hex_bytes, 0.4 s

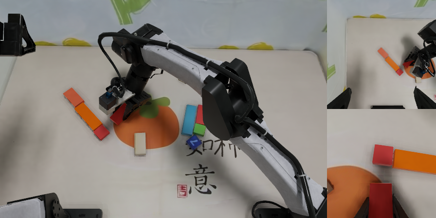R -115 603 293, -44 77 -46, -78 -8 62, 31. L -274 309 277, 3 90 43, 100 -2 -2, 92. Camera 619, 1 89 45, 100 -2 0

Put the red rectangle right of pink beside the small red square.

8358098507E77F47E8FFF800800800800800800000
